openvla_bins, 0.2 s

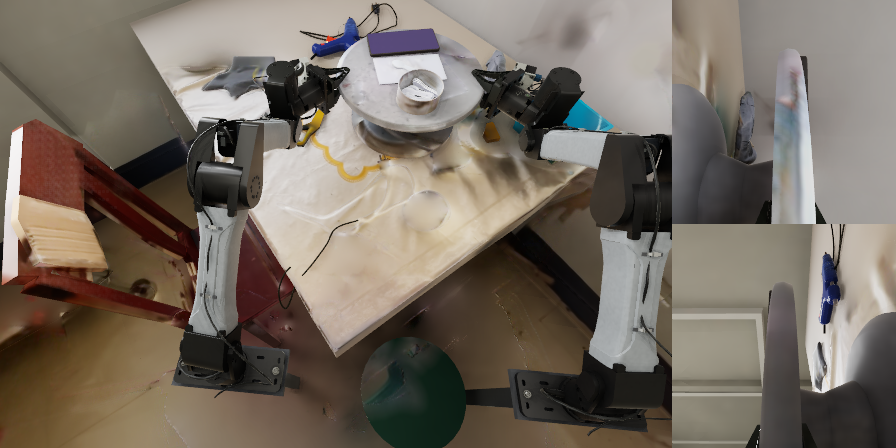R 325 -343 755, -63 -68 38, 3 46 89, 17. L 21 -359 776, 76 -58 28, -4 -47 -88, 17. Camera 658, -4 -47 -88

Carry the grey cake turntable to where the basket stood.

128 128 127 129 129 128 0 128 128 128 128 128 127 0
